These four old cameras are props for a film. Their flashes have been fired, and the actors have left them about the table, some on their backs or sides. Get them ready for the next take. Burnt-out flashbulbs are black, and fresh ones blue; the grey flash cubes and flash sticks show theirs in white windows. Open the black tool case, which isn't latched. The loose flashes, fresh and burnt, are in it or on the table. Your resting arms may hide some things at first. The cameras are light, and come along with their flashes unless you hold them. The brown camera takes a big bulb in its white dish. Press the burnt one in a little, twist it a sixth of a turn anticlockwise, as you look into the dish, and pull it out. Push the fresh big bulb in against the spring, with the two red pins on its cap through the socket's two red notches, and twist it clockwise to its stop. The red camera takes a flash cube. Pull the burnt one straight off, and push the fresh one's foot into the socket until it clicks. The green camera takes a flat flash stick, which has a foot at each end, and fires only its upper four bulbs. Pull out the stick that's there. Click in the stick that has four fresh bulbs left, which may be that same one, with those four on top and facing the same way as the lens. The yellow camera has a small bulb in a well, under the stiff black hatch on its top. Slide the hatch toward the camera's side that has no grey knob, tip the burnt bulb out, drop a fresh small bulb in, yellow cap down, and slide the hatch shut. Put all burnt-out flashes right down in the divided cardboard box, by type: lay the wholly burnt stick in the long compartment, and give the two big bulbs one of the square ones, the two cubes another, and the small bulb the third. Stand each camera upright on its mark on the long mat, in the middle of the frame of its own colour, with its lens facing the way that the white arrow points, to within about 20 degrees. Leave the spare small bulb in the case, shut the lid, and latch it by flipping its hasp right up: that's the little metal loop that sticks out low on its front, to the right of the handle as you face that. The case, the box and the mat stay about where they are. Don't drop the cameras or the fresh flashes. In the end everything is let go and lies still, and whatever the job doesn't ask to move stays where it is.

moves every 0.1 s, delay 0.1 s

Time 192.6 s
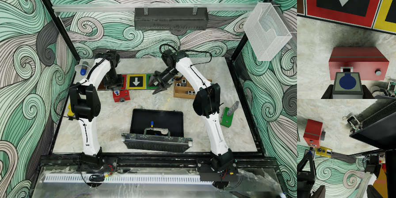C558 R501683375427562472544512411051 L445698389499600499598501518033

L499503497
hold
hold
hold
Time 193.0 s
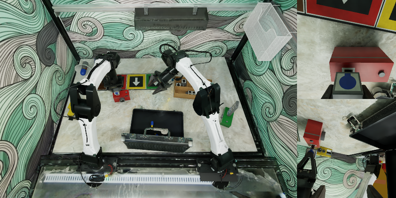C558 R501683375427562472544512411051 L444699389498600498598502518033

L500498500
L500498500
L500498500
L500498500
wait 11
L501500501501500500490
L502503501
L502505501
L502506501
L502506501
L502507501
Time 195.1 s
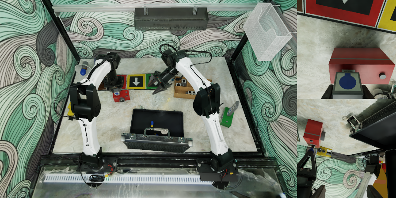C558 R501683375427562472544512411051 L444700389498600498598502518033

L501505501
L501503501
L501502502
L501502502
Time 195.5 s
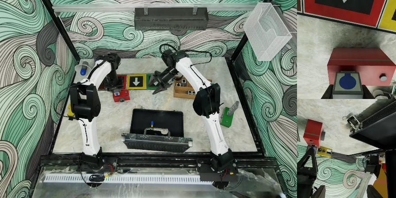C558 R501683375427562472544512411051 L444701388498600498598502518033

L501502502
L501502501
L501502501
L501502501
L501502501
L501502501
L501502501
L501502501
L501502501
L501502501
L501502501
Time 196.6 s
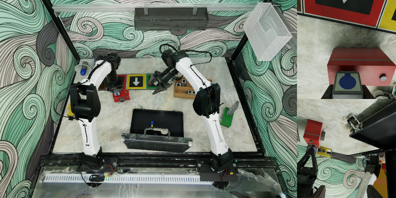C558 R501683375427562472544512411051 L444701388498600499598502518033

L501502500
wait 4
L500503500
L500505500
L499509498
L499512496497500500490
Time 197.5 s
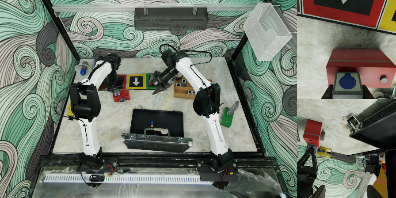C558 R501683375427562472544512411051 L444702389498600499598502518033

L499513493495500500490
L499517491493500501490
L499517491493500501490
L499517491493500501490
L499517491493500501490
L499517491493500501490
L499511493495500500490
L499505496497500500490
L499502497498500500490
L500498499499500500490
L499496499
L500494498
L500492498
L500490499
L500490500
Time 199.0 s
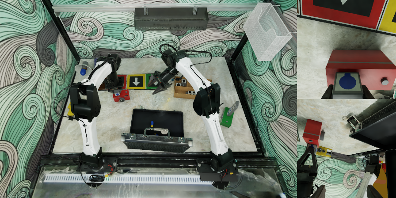C558 R501683375427562472544512411051 L445703389498600500598502518033

L500491499
L499492498
L499493498
L499493498
L499493498
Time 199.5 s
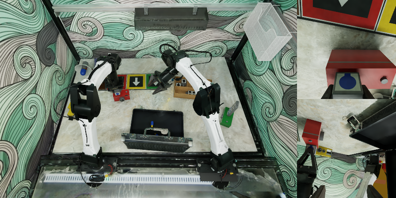C558 R501683375427562472544512411051 L445702389498600501598502518033

L499494498
L499497498
L499499498
hold
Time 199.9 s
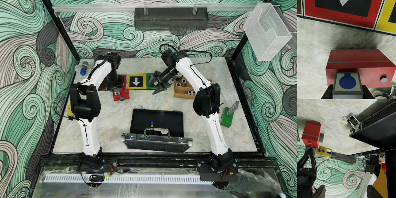C558 R501683375427562472544512411051 L445700389498600500598502518033

hold
hold
hold
hold
L500504501501500500526
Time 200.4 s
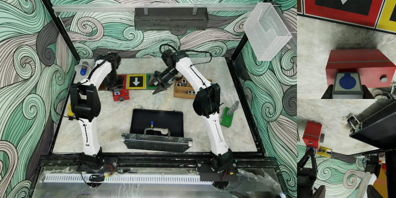C558 R501683375427562472544512411051 L445700389498600499598503517033

L500509500501500500526
L500509500501500500519
L499509499
L499505498
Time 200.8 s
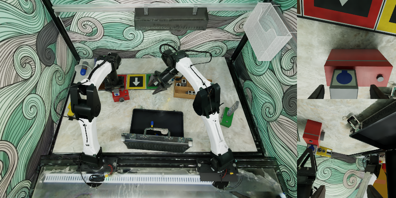C558 R501683375427562472544512411051 L445701389498600500598502518057

L499505496499500500500
L499502495
L499500493497500500500
L499494491497500500500
L499489490496500500500
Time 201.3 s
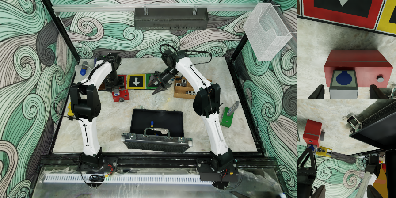C558 R501683375427562472544512411051 L445701389498600500598502517057

L499481493
L499475496499500501500
L502468505506501501500
L505465511513502501500
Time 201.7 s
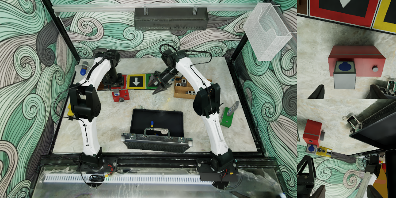C558 R501683375427562472544512411051 L445694390498600501598502518057

L506471502519504503500
L507474492524505505500
L504481487529505508500
L500488492533504509500
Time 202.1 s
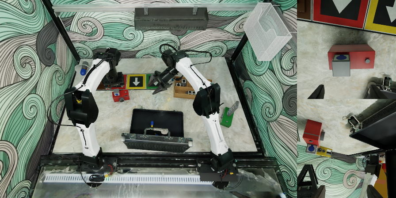C558 R501683375427562472544512411051 L447688387496599514599502514057

L495497500536501510500
L492501503538499510500
L493500503540497508500
L494497502542495505500
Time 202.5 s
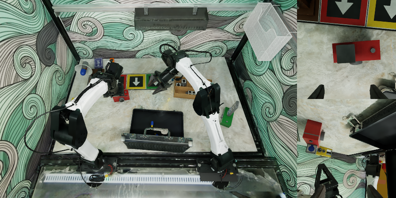C558 R501683375427562472544512411051 L446689379490593536599507510057

L499496502542494502500
L504497502542494499500
L510498506539495497500
L512499507537495496500
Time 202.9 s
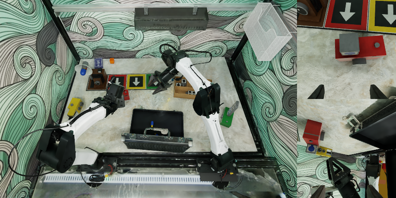C558 R501683375427562472544512411051 L446696372486575564599508513057

L513498511534494495500
L514498511532494495500
L512500509528494496500
L509503505524494497500
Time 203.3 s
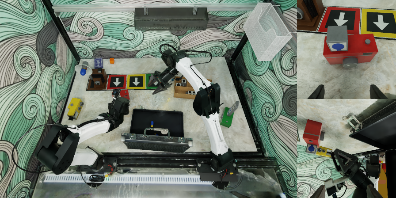C558 R501683375427562472544512411051 L451703370486559580599504514057

L505504501519495498500
L502504499515496499500
L499497500512496499500
L497492501510496498500
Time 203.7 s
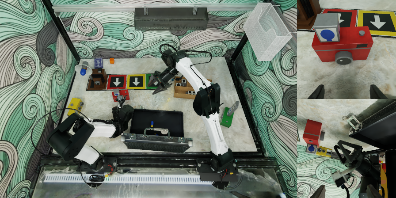C558 R501683375427562472544512411051 L454709369485550585599505515057

L496489502508497498500
L496492500506497499500
L495495498505498499500
L495495498505498500500
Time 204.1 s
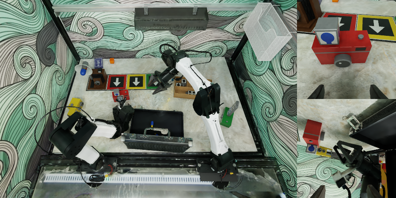C558 R501683375427562472544512411051 L454708370484546587599503516057

L496496498504498500500
L498496500
L500497500
hold
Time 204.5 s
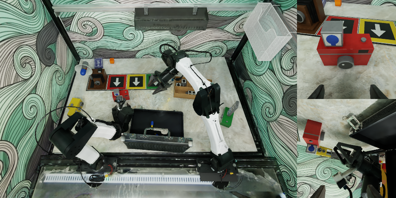C558 R501683375427562472544512411051 L453707370483543588598502518057

hold
hold
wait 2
L501501505500502499500
L502501510501502498500
